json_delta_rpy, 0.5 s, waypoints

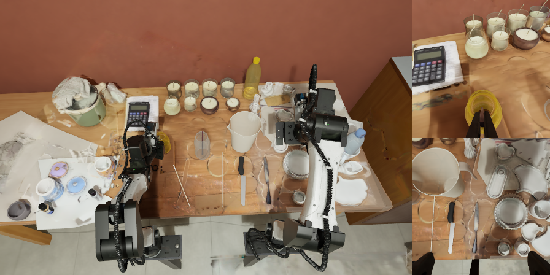R 271 -266 319, 47 -1 -88, -2 -100 0, 94. L 386 204 147, 88 -18 -45, -22 -97 -4, 4. Camera -139 13 1000, 52 0 -85, -4 -100 -2

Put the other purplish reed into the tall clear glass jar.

{"right": {"position": {"x": -0.1, "y": 0.0, "z": 0.1}}, "left": {"position": {"x": -29.3, "y": -7.4, "z": 136.4}, "rotation": {"roll": 0.1, "pitch": 4.8, "yaw": 2.1}, "grip": 0.00}}
